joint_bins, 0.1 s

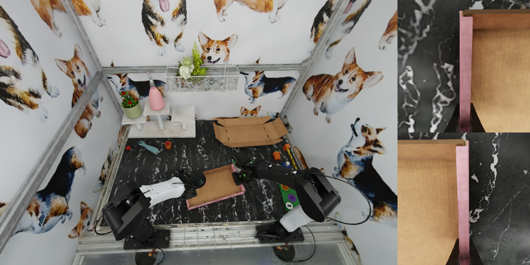R joints 31 91 49 -36 5 18, 260 -162 29, 22 4 -97, 23 -97 2, 8. L joints -49 88 44 -41 -13 -62, 195 136 27, 24 7 -97, 23 -97 -1, 8. Camera -121 78 895, 65 -3 -76, -4 -100 0

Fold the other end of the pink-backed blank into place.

127 129 127 127 126 126 0 128 128 128 128 128 128 0
